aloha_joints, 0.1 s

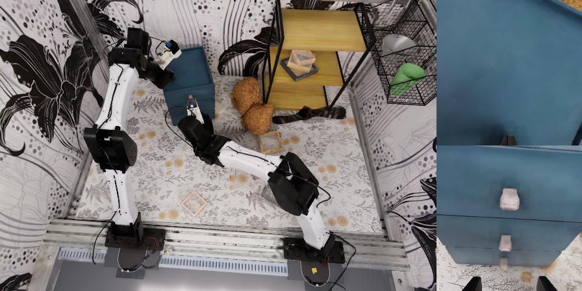R joints 56 124 95 -2 37 16, 413 130 161, 88 24 -41, 29 -95 6, 41. L joints -1 125 134 -69 26 32, 521 223 238, 45 -42 -79, -66 -75 1, 0. Camera -87 18 922, 45 3 -89, 6 -100 0
[-0.014, 2.185, 2.346, -1.196, 0.451, 0.561, 0.00, 0.978, 2.168, 1.655, -0.033, 0.645, 0.283, 0.44]

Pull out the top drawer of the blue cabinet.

[-0.014, 2.213, 2.326, -1.260, 0.426, 0.561, 0.00, 0.986, 2.136, 1.655, 0.008, 0.651, 0.291, 0.44]
